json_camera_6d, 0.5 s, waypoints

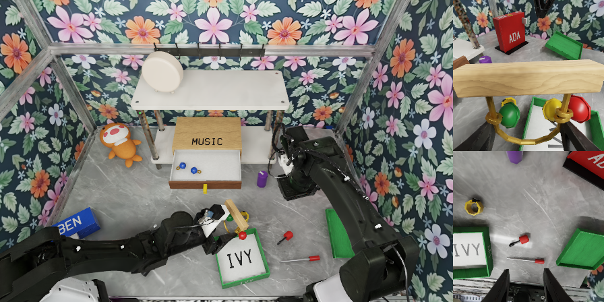R 196 128 772, 3 51 86, 97 -22 11, 37. L 4 220 773, 83 -11 55, 46 69 -56, 68. Camera 883, 1 -64 -76
{"right": {"position": [0.196, 0.128, 0.772], "rotation": [-0.245, -0.828, 0.504, 0.969, -0.222, 0.105], "gripper": 0.037}, "left": {"position": [0.004, 0.220, 0.773], "rotation": [0.313, -0.718, -0.622, 0.465, 0.687, -0.559], "gripper": 0.068}}

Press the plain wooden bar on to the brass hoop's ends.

{"right": {"position": [0.311, 0.168, 0.834], "rotation": [-0.130, -0.681, 0.721, 0.988, -0.148, 0.038], "gripper": 0.038}, "left": {"position": [-0.010, 0.280, 0.772], "rotation": [0.821, -0.530, -0.212, 0.331, 0.745, -0.579], "gripper": 0.057}}
